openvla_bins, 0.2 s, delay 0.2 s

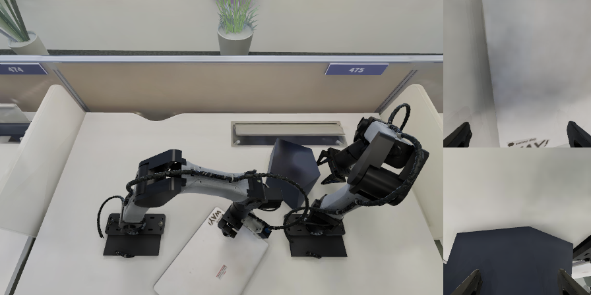R 363 93 826, -44 53 72, 4 82 -58, 73. L 40 257 774, -17 65 74, -55 56 -61, 93. Camera 831, 0 -52 -86

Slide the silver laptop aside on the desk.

128 127 128 128 128 128 199 125 132 129 128 128 128 255
